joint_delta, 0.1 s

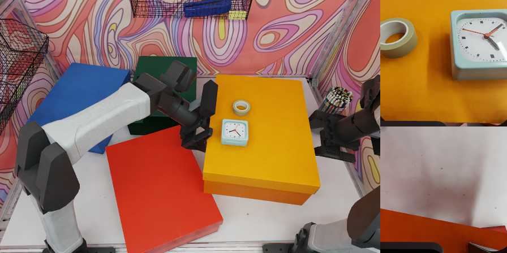R joints -24 81 79 -82 -19 74, 255 -314 219, 23 26 -94, -97 14 -20, 71. L joints -41 107 98 -48 41 46, 278 -50 194, -12 -76 -64, -99 16 -1, 70. Camera -110 3 768, 60 -1 -80, -2 -100 1

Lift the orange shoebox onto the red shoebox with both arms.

R573474473499401543501 L490403419545571483501
